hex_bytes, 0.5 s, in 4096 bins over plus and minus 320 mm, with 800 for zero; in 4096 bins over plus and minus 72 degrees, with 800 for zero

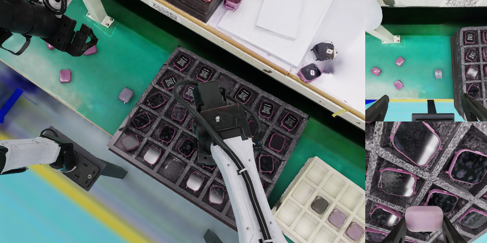R 68 688 110, 0 100 -2, -5 -2 -100, 44. L -235 518 344, 26 88 40, 83 1 -56, 92. Camera 825, 0 97 25, 100 0 0

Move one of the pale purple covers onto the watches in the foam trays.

7B17938638057FF7FD976800800800800800800000
